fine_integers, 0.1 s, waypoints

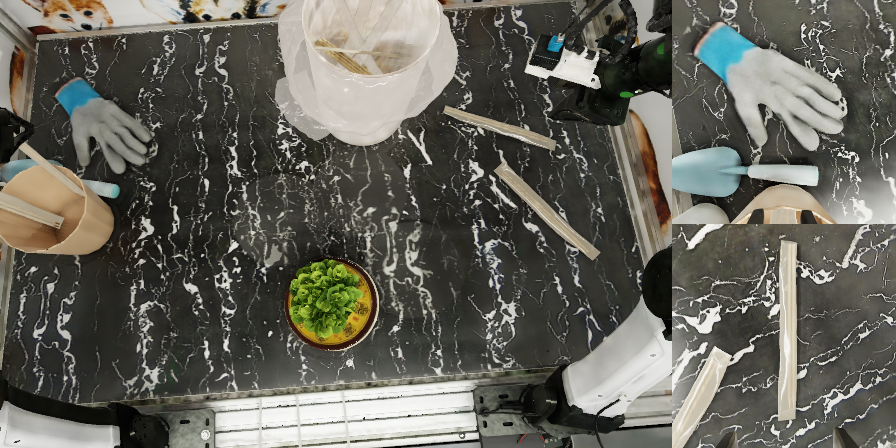R 445 -354 171, 25 26 -93, 92 -36 15, 45. L 440 420 207, 47 -11 -88, -24 -97 -1, 19. Camera 136 0 746, 24 -1 -97, -7 -100 -1
44470,-35362,17077,-24676,-17356,-5560,4512,43978,42030,20682,29693,-3669,7582,1901

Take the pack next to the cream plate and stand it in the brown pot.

44532,-35886,17180,-24856,-16810,-5744,4456,43213,42090,19410,29810,-3491,6840,0
